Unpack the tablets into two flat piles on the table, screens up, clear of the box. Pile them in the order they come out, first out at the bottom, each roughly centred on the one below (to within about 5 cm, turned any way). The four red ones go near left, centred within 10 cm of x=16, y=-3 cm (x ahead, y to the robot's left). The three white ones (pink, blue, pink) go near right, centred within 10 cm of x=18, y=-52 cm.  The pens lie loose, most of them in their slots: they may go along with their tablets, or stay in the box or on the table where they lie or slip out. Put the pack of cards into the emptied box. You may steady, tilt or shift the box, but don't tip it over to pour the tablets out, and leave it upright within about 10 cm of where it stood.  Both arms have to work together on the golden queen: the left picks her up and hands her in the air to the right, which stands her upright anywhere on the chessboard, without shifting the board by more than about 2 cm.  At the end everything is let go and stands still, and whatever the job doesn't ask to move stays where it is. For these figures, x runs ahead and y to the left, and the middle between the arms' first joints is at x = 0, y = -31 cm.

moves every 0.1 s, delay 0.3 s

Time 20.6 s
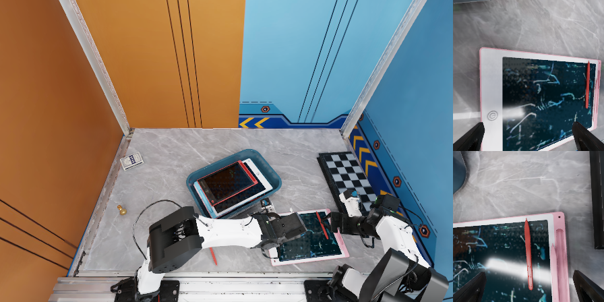C550 R598704339466583544594534507095 L550702331539583541587453512094

R517519481487505493500 L452530495497497522500
R517518482488505493500 L454529495497497522500
R516516485489504492500 L457525496497497520500
R513514487491503493500 L465519497498498517500
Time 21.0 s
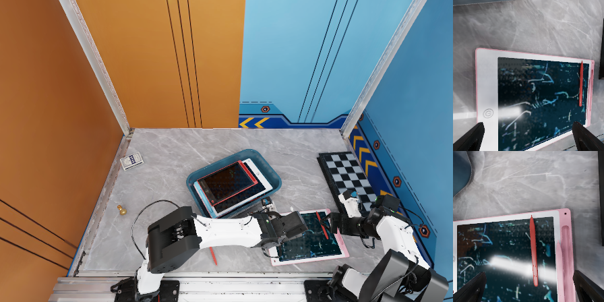C550 R597704337464584542593536507095 L550702331538583541588454512094

R510511490493502493500 L472515497498498514500
R508508492495501494500 L478511496498499511500
R505506494496501496500 L485508497498500508500
R504503497498501497500 L489506498499500505500
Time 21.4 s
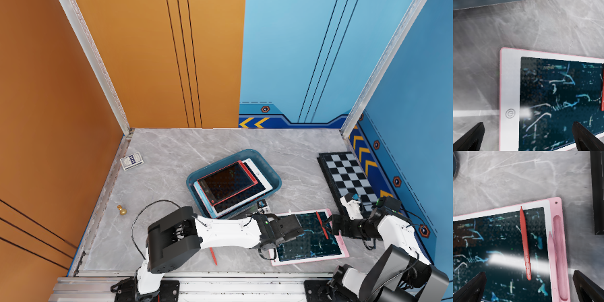C550 R600707335468587537594534501095 L543706330528587540592464514094

R502501499 L494505498499500503500
L497503499
hold
R499499501
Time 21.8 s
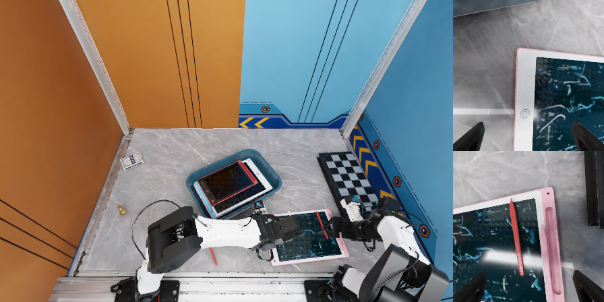C550 R601709333472590534595530499095 L539708329522589540594470515094

R499499501 L502500500
R499499501 L502500500
R500498502 L502500500
R500499502 L502500500
R500499502
R500499502
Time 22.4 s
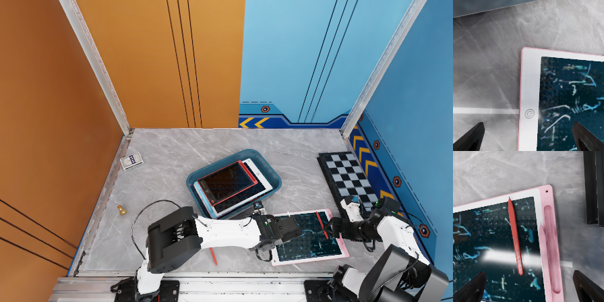C550 R601709333472590534595530499095 L539708329522589539594470515094

R500493501 L501494500
R500487501 L501488500
R498467502501498501500 L497465500
R496448505502497502500 L494442501501501500500
R489439511506493504495 L476433503504501500500
R478442511508488506495 L456434505507501501500
R470460508507485509493 L442458506509501504495
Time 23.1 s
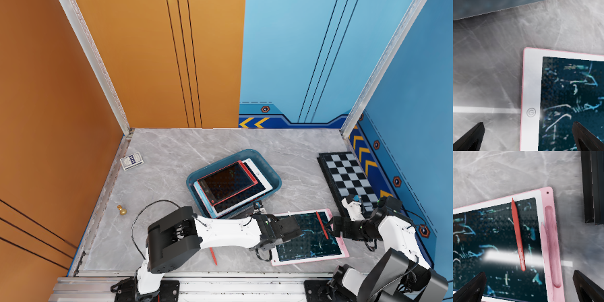C550 R602704333473590535596529499095 L538706329520590539595472515094

R469472508507484509495 L439482508509500507495
R473479510507485508500 L443498508508501508500
R480483509506488506500 L461500507506501506500
R482485512508489505495 L464495508507501504500
